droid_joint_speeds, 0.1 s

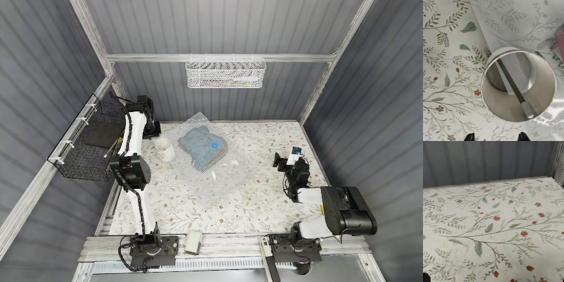R joints -3 83 17 53 5 3, 377 -337 129, 96 -13 -24, -14 -99 -3, 95. L joints 4 122 132 -83 -3 -9, 460 349 205, 25 6 -97, 23 -97 0, 31. Camera -120 62 885, 63 -1 -78, -2 -100 0

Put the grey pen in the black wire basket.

[0.00, 0.00, 0.00, 0.00, 0.00, 0.00, 0.00, 0.06, -0.02, -0.79, 0.61, -0.03, 0.01, 0.66]
